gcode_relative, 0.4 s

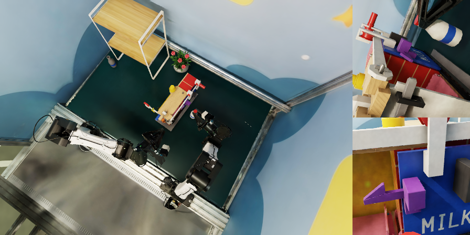R 423 -161 137, 27 96 -4, 96 -27 -5, 20. L 233 -67 181, 95 -23 -21, -29 -40 -87, 17. Camera 183 -180 1007, 18 11 -98, 53 -84 1

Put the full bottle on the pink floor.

T1 G91 G1 X-24.0 Y12.0 Z1.7 A-0.1 B0.6 C1.3 S0.0
T2 G91 G1 X0.0 Y0.0 Z0.0 A0.0 B0.0 C0.0 S16.9
